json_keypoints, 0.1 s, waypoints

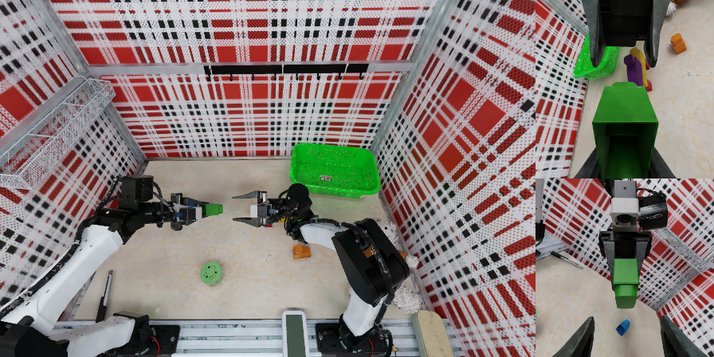R 300 26 243, -6 100 8, 80 0 60, 58. L 302 127 237, 35 -82 -46, -80 -1 -60, 31. Camera -52 -69 805, 64 0 -77, -1 -100 -1
{"right": {"points": [306.8, -93.3, 234.3, 268.4, 26.0, 219.8, 330.6, 26.3, 266.8]}, "left": {"points": [260.5, 225.7, 292.0, 281.7, 127.3, 221.7, 322.7, 127.6, 252.5]}}

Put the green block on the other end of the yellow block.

{"right": {"points": [300.1, -71.5, 241.9, 262.4, 47.5, 224.7, 324.9, 48.8, 269.9]}, "left": {"points": [261.8, 225.4, 293.4, 294.1, 127.5, 231.2, 310.3, 127.4, 243.0]}}
